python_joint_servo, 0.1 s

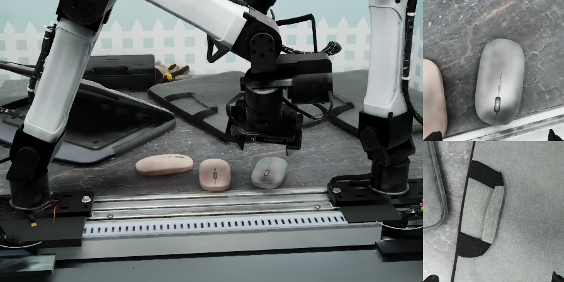R joints 35 94 76 -36 0 -1, 359 -57 171, 49 34 -80, 58 -81 1, 78. L joints -99 114 87 -57 -34 -79, 42 -93 87, 55 -14 -83, -28 -96 -3, 78. Camera -865 74 502, 91 -7 -40, -8 -100 0
right.servo_j([0.603, 1.639, 1.331, -0.620, -0.005, -0.024])
right.gripper.move(0.078)
left.servo_j([-1.721, 1.992, 1.510, -1.003, -0.595, -1.376])
left.gripper.move(0.078)

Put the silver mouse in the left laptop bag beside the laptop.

left.servo_j([-1.726, 2.001, 1.497, -0.977, -0.601, -1.397])
